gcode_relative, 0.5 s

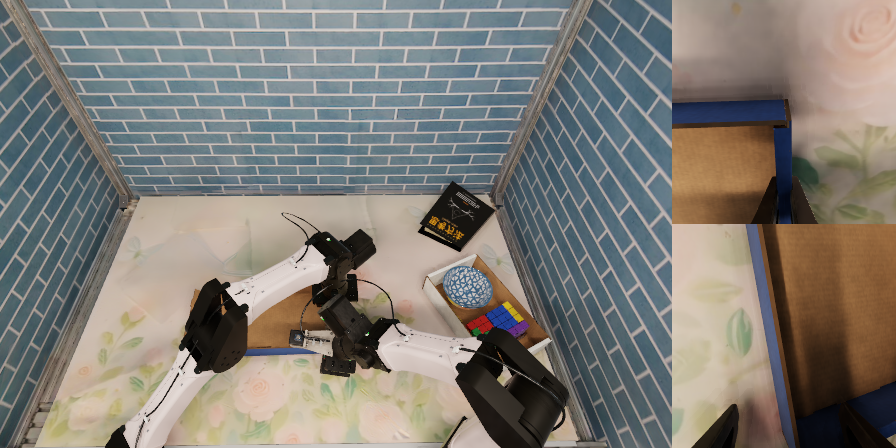R 232 -51 35, 31 39 -87, 95 -13 28, 69. L 343 -70 39, 12 -3 -99, 3 -100 4, 9. Camera -119 -62 895, 64 -1 -77, -1 -100 0

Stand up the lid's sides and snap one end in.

T1 G91 G1 X0.1 Y-0.1 Z0.0 A0.0 B0.0 C0.0 S67.5
T2 G91 G1 X-12.7 Y-3.4 Z7.7 A0.0 B1.4 C-0.3 S21.2
